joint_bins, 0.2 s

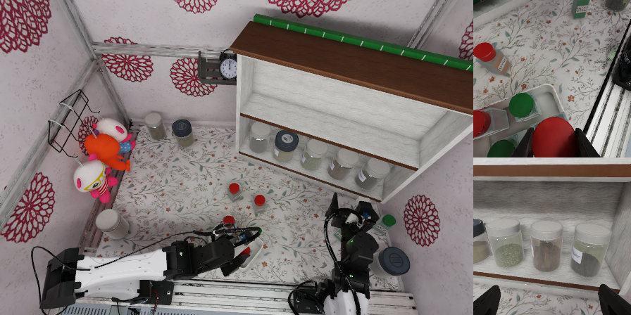R joints -13 26 16 8 -2 0, 268 -361 247, 98 -19 -1, -19 -98 1, 93. L joints -74 70 46 -19 -10 -11, 117 -25 161, 37 -65 -67, -87 -49 0, 41. Camera -91 -3 982, 57 2 -82, 5 -100 1

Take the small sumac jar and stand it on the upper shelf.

139 109 141 95 121 128 255 129 126 142 112 131 129 78
